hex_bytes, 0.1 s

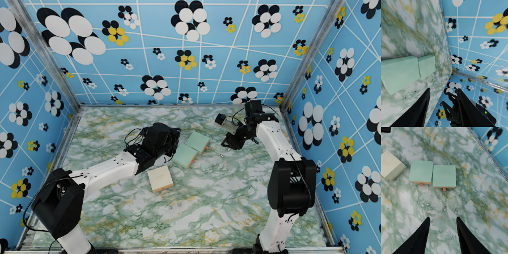R 157 761 510, -49 83 27, 49 1 87, 49. L -49 725 508, 42 51 75, 22 -86 46, 49. Camera 905, 1 80 61, 100 -1 0

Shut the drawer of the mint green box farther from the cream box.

done
